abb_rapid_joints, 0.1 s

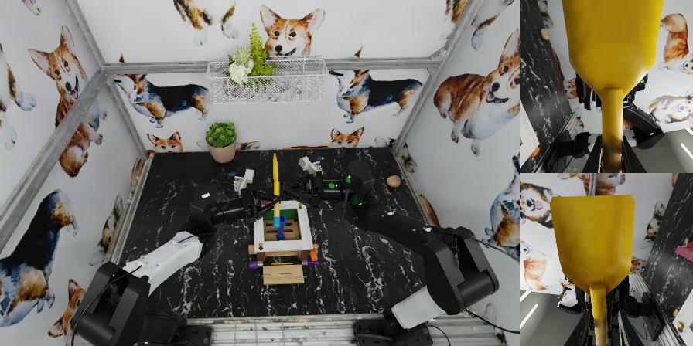R joints 21 88 52 40 -66 83, 308 -21 295, 5 100 1, 16 0 -99, 27. L joints -27 78 41 41 51 -82, 274 13 294, 19 -98 3, -20 -1 98, 16. Camera -130 61 891, 64 -1 -76, -3 -100 -1
T_ROB_R: MoveAbsJ [20.7,88.2,52.0,39.6,-66.0,83.4], vmax, fine, tool0;
T_ROB_R: g_MoveTo 27.5;
T_ROB_L: MoveAbsJ [-26.7,78.3,41.3,40.6,51.2,-81.6], vmax, fine, tool0;
T_ROB_L: g_MoveTo 15.8;

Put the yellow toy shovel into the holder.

T_ROB_R: MoveAbsJ [19.0,85.6,49.9,40.9,-67.8,83.5], vmax, fine, tool0;
T_ROB_R: g_MoveTo 27.9;
T_ROB_L: MoveAbsJ [-26.9,77.7,41.3,40.3,51.1,-81.6], vmax, fine, tool0;
T_ROB_L: g_MoveTo 0.0;
